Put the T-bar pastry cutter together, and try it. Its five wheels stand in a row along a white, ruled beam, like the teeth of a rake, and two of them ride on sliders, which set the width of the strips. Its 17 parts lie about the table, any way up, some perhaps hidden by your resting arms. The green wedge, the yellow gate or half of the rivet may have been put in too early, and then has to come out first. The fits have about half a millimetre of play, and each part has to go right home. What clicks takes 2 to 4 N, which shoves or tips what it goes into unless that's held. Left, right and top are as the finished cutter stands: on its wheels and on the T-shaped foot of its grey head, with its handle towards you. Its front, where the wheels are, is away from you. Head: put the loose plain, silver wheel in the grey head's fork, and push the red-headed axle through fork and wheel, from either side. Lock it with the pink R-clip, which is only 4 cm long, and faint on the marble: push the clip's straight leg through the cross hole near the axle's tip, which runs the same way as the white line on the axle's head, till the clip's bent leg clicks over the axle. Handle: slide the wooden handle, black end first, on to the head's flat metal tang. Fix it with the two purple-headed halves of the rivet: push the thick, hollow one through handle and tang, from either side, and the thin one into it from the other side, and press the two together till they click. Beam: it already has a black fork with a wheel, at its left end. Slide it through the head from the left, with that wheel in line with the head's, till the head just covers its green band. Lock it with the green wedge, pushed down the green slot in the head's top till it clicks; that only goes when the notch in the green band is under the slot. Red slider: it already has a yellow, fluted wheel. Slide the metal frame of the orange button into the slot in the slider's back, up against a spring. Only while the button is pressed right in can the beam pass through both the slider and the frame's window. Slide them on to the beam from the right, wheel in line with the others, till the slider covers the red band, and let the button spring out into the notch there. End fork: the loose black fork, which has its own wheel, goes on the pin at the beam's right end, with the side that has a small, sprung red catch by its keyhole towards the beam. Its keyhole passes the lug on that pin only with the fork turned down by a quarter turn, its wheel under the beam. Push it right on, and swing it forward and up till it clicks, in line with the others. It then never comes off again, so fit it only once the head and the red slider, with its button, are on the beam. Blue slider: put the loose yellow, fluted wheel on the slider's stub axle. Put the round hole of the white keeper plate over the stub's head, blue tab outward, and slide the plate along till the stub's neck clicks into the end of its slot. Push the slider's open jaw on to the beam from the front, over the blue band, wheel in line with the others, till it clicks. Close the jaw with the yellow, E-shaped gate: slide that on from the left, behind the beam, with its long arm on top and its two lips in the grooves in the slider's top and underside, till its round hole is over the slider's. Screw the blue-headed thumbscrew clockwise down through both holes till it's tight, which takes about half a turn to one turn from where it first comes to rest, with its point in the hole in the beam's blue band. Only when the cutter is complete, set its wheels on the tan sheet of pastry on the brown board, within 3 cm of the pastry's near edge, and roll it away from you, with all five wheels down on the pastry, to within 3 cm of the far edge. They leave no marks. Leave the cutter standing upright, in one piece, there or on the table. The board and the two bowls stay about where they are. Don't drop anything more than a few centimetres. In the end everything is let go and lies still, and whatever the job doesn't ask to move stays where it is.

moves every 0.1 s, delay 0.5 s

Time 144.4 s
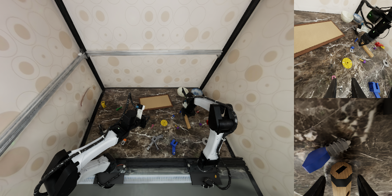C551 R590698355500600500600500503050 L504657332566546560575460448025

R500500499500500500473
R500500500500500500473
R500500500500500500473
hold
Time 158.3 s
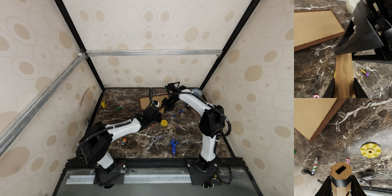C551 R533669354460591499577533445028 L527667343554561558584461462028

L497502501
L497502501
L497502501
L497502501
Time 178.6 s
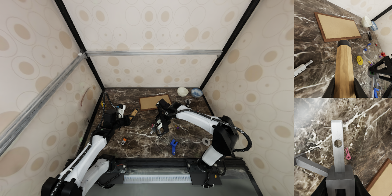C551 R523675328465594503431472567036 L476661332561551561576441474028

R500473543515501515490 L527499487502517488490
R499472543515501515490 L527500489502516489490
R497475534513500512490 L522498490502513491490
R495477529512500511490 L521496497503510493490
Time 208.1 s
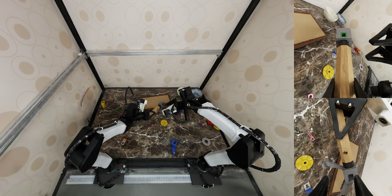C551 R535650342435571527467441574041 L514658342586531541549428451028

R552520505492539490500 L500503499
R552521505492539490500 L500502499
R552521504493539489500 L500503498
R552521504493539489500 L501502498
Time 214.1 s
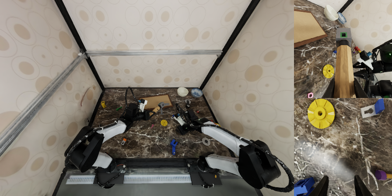C551 R565689321475594523585510552041 L514659341586532540549428451028

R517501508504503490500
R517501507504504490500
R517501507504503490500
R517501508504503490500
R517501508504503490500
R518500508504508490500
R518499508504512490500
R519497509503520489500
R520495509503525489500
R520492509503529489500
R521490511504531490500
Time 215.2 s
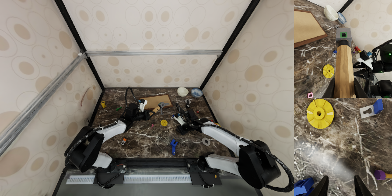C551 R566689322475594523585510552041 L514659341586532540549428451028

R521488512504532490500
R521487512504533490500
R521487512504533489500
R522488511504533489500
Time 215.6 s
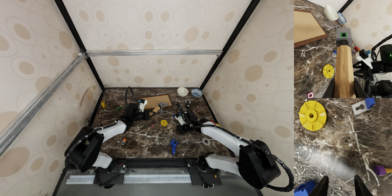C551 R566690321480595524592510537041 L514659341586532540549428451028

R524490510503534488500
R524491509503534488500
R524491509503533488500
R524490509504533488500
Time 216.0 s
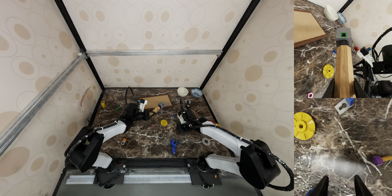C551 R567687322487596527599510511041 L514659341586532540549428451028

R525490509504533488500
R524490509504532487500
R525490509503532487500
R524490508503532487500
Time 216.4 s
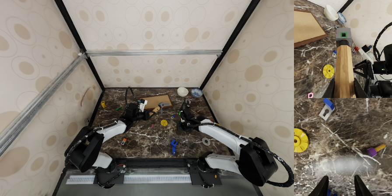C551 R568686323496597526598509483041 L514659341586532540549428451028

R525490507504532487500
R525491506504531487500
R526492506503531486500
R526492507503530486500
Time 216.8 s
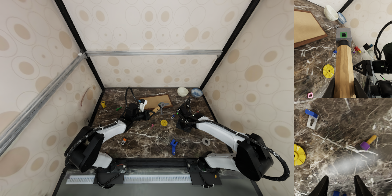C551 R568685324504597523589507456041 L514659341586532540549428451028

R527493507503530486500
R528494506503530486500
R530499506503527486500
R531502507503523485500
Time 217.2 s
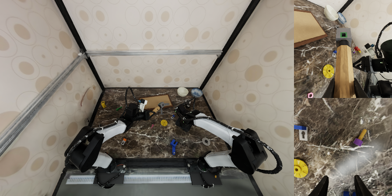C551 R569684325510598518573505432041 L514659341586532540549428451028

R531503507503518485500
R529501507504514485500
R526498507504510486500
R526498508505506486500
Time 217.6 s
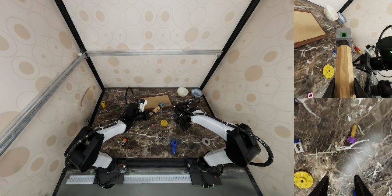C551 R570685326515598512553502415041 L514659341586532540549428451028

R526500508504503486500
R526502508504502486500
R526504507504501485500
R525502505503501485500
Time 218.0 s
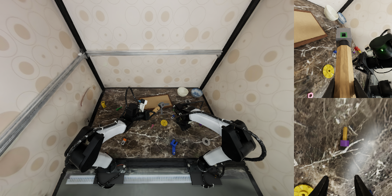C551 R572688326517598507539500408041 L514659341586532540549428451028

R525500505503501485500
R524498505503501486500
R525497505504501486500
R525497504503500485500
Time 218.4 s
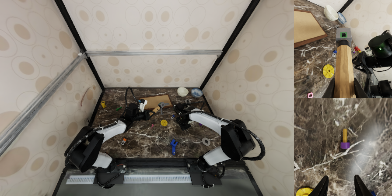C551 R573689326517598508537501407041 L514659341586532540549428451028

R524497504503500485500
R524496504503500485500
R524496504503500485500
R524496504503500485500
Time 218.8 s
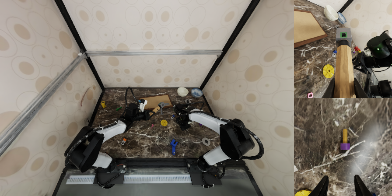C551 R573690327517598508537501407041 L514659341586532540549428451028

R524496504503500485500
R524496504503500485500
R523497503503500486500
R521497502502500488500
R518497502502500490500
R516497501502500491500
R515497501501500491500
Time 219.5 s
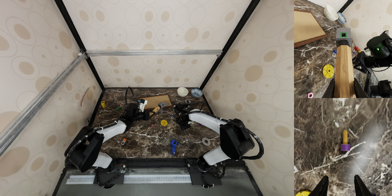C551 R574690327519598509537501407041 L514659341586532540549428451028

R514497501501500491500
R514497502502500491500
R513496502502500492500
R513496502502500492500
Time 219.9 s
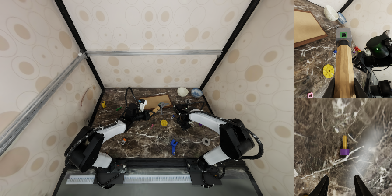C551 R575690327522597509536501407041 L514659341586532540549428451028

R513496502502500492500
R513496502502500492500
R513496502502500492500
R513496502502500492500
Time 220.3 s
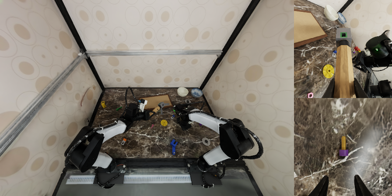C551 R576690327523597509536500407041 L514659341586532540549428451028

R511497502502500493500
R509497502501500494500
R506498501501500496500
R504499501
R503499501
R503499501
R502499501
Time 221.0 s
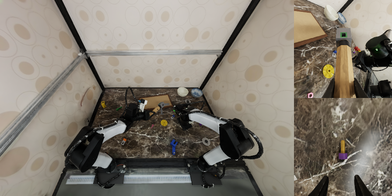C551 R578689328527596510536499407041 L514659341586532540549428451028

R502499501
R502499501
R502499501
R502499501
